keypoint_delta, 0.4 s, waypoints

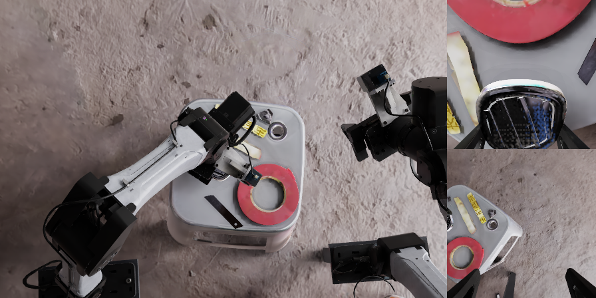R 259 831 223, -27 82 50, 86 -2 50, 94. L -26 1021 183, 3 100 1, -55 3 -84, 73. Camera 1065, 0 98 19, 100 0 0

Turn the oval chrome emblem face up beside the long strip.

R500500497496501494505505496 L499497497510497530466503461
